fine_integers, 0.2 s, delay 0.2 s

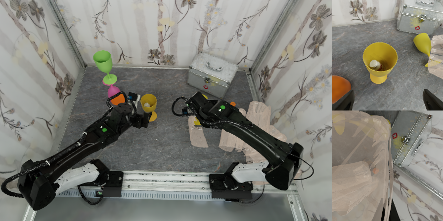R 268 -193 256, 71 -30 -63, 69 15 71, 6. L 265 124 205, 74 -41 -53, -39 -91 16, 94. Camera -190 9 951, 53 0 -85, 2 -100 1
26821,-19293,25635,15996,16312,3954,551,26527,12428,20494,24565,-3929,13017,9372

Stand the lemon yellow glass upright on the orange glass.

21747,-20907,27083,15583,16412,4051,0,24258,8998,19088,26135,-2718,11880,9348
